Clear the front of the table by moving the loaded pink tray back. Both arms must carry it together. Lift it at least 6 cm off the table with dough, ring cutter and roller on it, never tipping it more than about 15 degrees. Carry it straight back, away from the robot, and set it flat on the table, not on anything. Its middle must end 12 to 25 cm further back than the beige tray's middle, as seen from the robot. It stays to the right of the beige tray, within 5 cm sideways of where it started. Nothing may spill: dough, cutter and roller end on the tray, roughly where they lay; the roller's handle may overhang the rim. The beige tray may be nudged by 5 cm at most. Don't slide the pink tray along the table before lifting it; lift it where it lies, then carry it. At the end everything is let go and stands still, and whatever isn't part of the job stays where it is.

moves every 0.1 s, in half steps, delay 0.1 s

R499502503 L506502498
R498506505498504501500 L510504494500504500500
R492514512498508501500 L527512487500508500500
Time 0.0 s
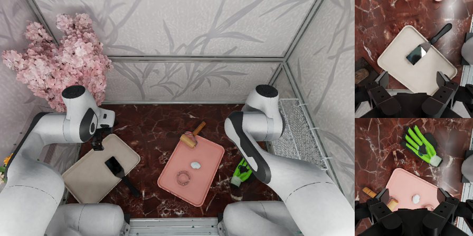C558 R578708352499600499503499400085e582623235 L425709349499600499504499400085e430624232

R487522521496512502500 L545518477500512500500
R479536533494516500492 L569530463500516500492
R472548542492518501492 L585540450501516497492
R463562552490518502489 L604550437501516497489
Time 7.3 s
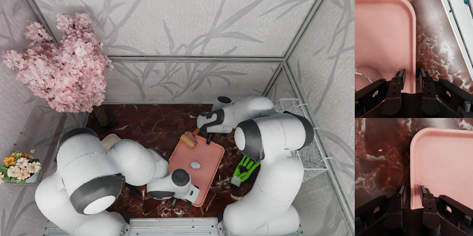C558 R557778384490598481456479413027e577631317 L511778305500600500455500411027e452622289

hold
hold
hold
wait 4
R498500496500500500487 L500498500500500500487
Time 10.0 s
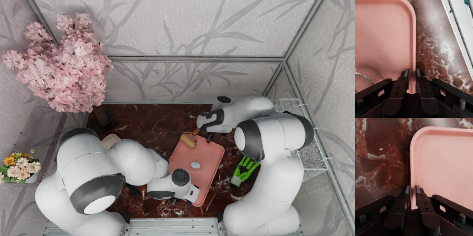C558 R557778384491598482456479413009e577630317 L511778305500600500455500411011e452622289

R500494496 L498492501
R500484496 L498482501
R501472497 L499472503
R502456499 L499456507
R503440503 L498442512
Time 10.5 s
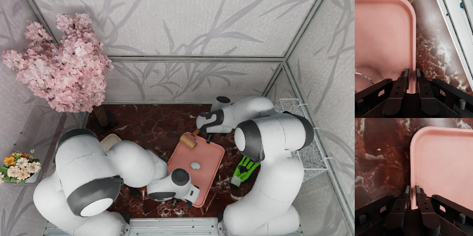C558 R557777383491598480456479413009e577630316 L512777303501600497456498410011e451620285

R502420506 L495426515505502502490
R503406507 L494416516508502503490
R502402506 L494410516510504502490
R503400503 L495408513510502502490
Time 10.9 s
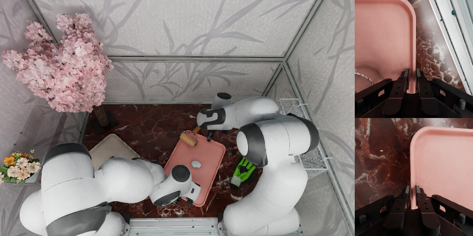C558 R557769383492598481457479412009e577627312 L512769303501600497456497410011e448618273

R504414498 L495416509507502501490
R504426498 L496426506
R503444497 L498442505
R503458497 L500456504
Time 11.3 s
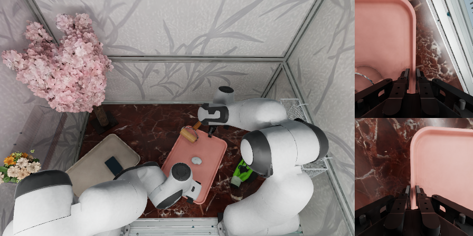C558 R557758384492598482456480413009e577623304 L511758304500600500456500410011e441617257

R503472497 L502470504
R503480497 L503478503
R503486497 L504482500
R503486497 L504484500
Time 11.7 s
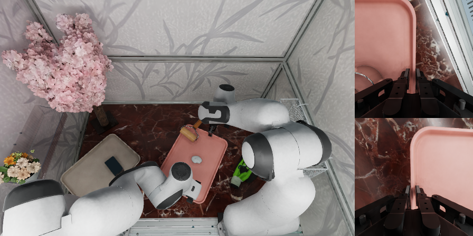C558 R557756384492598482455480413009e577622302 L511757305500600501456501410011e439617253

R504488498 L505484502
R504488498 L505486502
R502492499 L505486502
R502494499 L505490502
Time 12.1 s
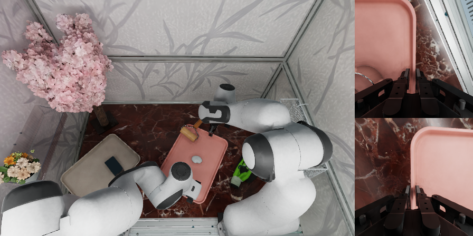C558 R557755384492598482455480413009e578622302 L511756305500600501455501411011e439617252

L505490502
L505492502
L505492502
L505494502
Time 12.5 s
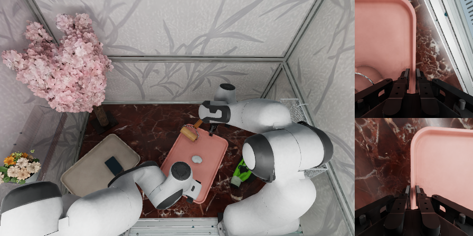C558 R557754384492598482455480413009e578622301 L511755305500600501455501411011e439617252

R500498504 L505494507
R499498509 L504494509
R498498520 L505494522
R499498533 L504494535
R498500553 L504494552
R496504569 L505496569
R496510588 L506498588
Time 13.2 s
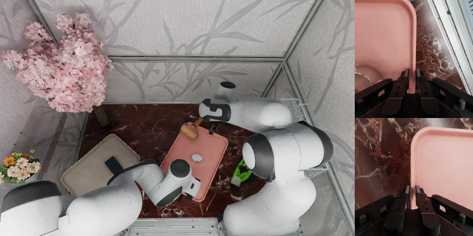C558 R557752388491598483455481413009e578622303 L510755309500600501455501411011e439617254

R496516601 L509502600
R498520611 L510504608
R498524616 L514506611
R500524589 L516508584
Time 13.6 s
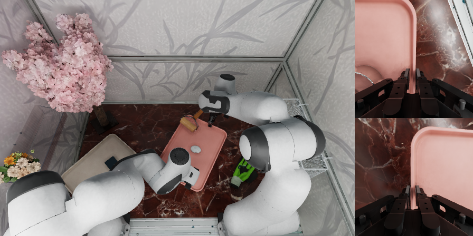C558 R556751400490598484455481413009e578626310 L509754322499600502454501411011e442617261

R500526589 L516510584
R502528592 L515512589
R501524575 L517512573
R502532584 L518522581
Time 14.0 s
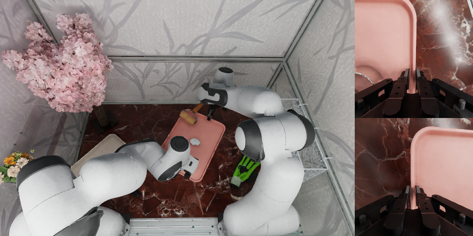C558 R556752411490598483455480413009e577632319 L508754333499600501455501411011e444617270

R503544590 L518532586
R504566583 L520556578
R504588572 L521576567496496495490
R505580550 L523568545496496495490
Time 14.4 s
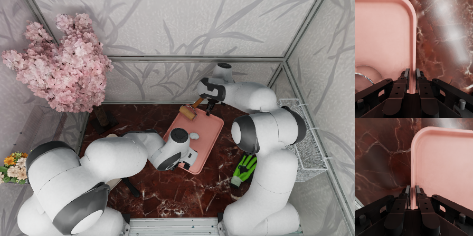C558 R556757420489598483455480413009e577638326 L507759342498600502454501411011e445618282

R506584534 L525572529496496495490
R504578526 L524566521498496494490
R504562524 L525552518500496494490
R503560523 L524550516500496496490
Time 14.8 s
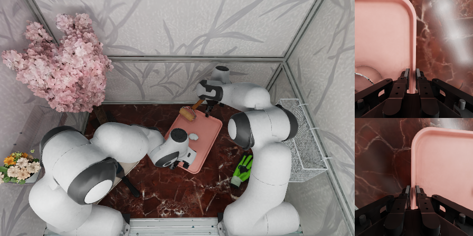C558 R556766422490597480455478414009e577644332 L507768344498600500453499412011e446622294

R503556523 L526544515500494496490
R502552521 L525540513500494496490
R504550520 L525538513500494496490
R504548520 L525534513500496496490
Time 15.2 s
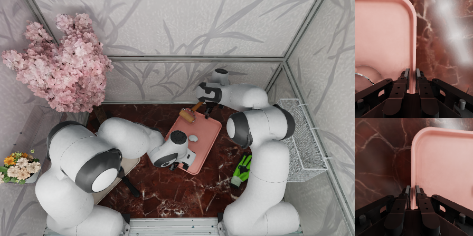C558 R556771422490597480455478414009e577646334 L507773344499600500454499411011e447624299

R504544520 L525532513
R504544520 L524530512
R501544519 L524530512
R501538519 L524524512
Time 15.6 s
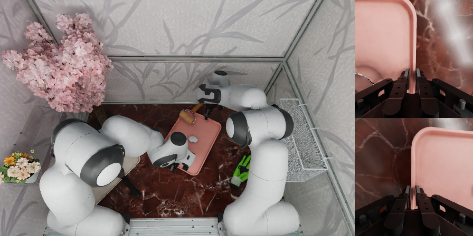C558 R556774422490597480454477414009e577648335 L507776344499600500454499411011e448626302

R501534519 L524520512
R501532519 L524518512
R501528519 L524514512
R501526519 L524512512
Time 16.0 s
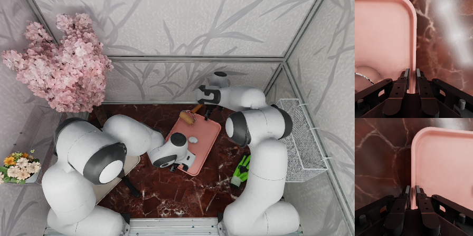C558 R556775422490597480455477414009e576649336 L507777344499600500454499411011e448626304

R501526519 L522512512
R501526519 L522510512
R501526519 L522510512
R503526518 L524510512
R503526518 L524510512
R503526518 L524510512
R503532518 L522512512
R501538519 L522514512
R501540519 L522516512
R501542519 L522516512
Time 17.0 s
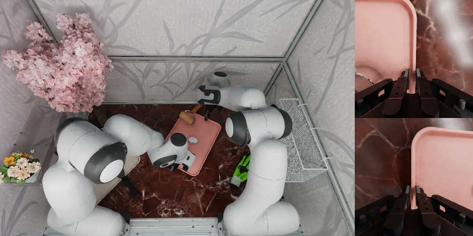C558 R556776422490597480454477414009e576649336 L507778344499600500454499411011e448627304

R503544518 L524516512
R503540518 L522514512
R503536518 L522514512
R502532516 L522514512
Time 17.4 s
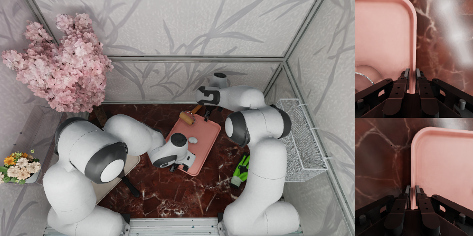C558 R556778422490597480454477414009e576650337 L507778344498600500454499411011e449627304

R502530516 L522514512
R502530516 L522514511
R502530516 L522514511
R502530516 L522514511
R502530516 L522514511
R504516520504496498515 L521508509500496496514
R505502522504496498515 L519502505500496496513
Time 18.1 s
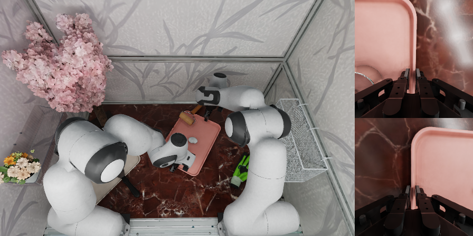C558 R556778422490597480454478414009e576650337 L507778344498600500454499411011e449627304

R506498526504496498528 L518498501500496496527
R510496528504498498519 L514496492498498496518
R513494527504498498514 L511492485498498496514
R514496524504498498505 L510486483497498497505
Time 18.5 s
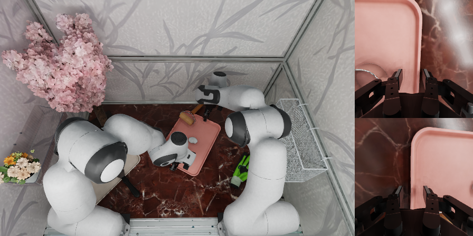C558 R555775423490598480456478413038e576649336 L508777346499600501455501411038e448626304

R515480520502500499507 L508468482497500499507
R514466518 L503452481
R516444513504500498507 L494430481498502501507
R519426509504500498505 L486414482498502501505
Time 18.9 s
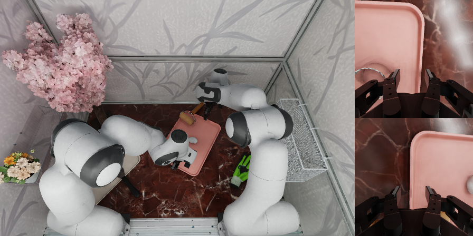C558 R556768424490597480456477413047e576646334 L510771347501600500456501410047e447624299

R524418501504500498519 L473404483499502503519
R529416492504500498516 L465402484502502504516
R532430483504502498531 L459412485502504504531
R534442477503502501522 L458424483502504504522
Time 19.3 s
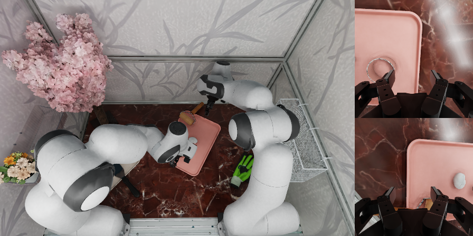C558 R557753423491598480456478413066e577640328 L508756348502600500456500410066e444619285

R531466481503500501519 L463448483502502504519
R527484487503500501512 L469468483499502503512
R519502494 L478490483
R513514501 L484502483
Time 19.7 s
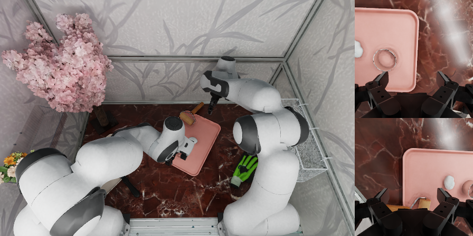C558 R560746419491598480456478413085e578635323 L504747348501600501456502410085e443617273

R509520507 L491510484
R509520511 L494512485
R510520513 L496512484
R509518516 L496512484
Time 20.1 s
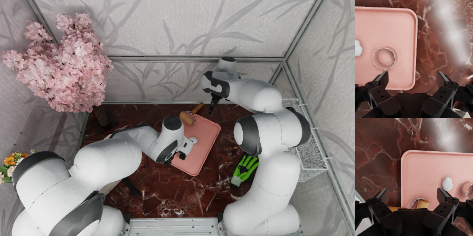C558 R561746418491598480456478413085e578634322 L503747347501600501456501410085e443617272

R505516517 L496510486
R501514517 L499508492
R496512512 L502504495
R495506509 L504502498
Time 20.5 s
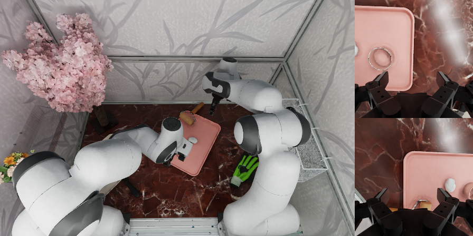C558 R562748419491598481456479413085e579635323 L502749346500600500455500410085e443617272

R496502506
R495498504
R495496504
R497496503
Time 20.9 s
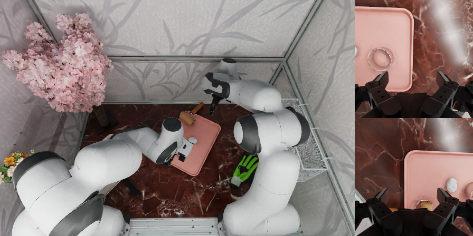C558 R562749419490598482456479413085e579635323 L503749346500600500455500411085e443617272

R497496503
hold
hold
hold
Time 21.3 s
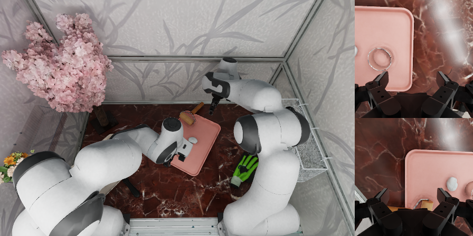C558 R562748420490598482456480413085e579635323 L503749346500600500455500411085e443617272

hold
hold
hold
hold
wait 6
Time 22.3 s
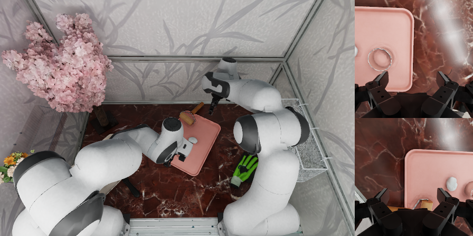C558 R561748420490598482456479413085e578635324 L503749346501600499455500411085e443617272

hold
hold
hold
hold
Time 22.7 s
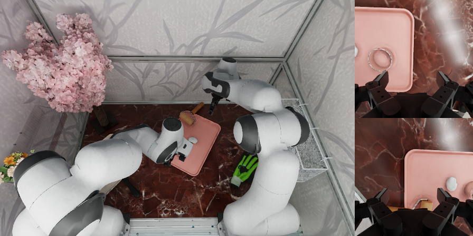C558 R561748420490598481456479413085e578635324 L503749346501600499455500411085e443617272

hold
hold
hold
hold
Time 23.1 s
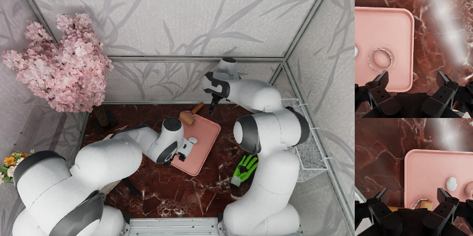C558 R561748420490598481456479413085e578635324 L503749346501600499455500411085e443617272

done
